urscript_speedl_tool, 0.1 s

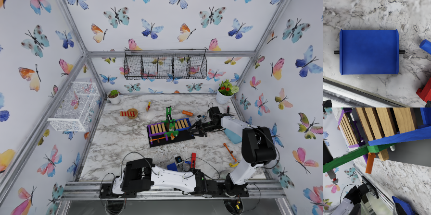R 183 767 424, -86 51 -2, 49 83 -26, 34. L 109 814 178, -12 89 44, 93 -5 35, 94. Camera 881, 0 78 63, 100 0 0

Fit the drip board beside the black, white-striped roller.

speedl(in_tool([0.000, 0.000, 0.000, 0.00, 0.00, 0.00]), a=5) # right
rq_move(162) # right
speedl(in_tool([0.000, 0.000, 0.000, 0.03, 0.02, -0.01]), a=5) # left
rq_move(0) # left
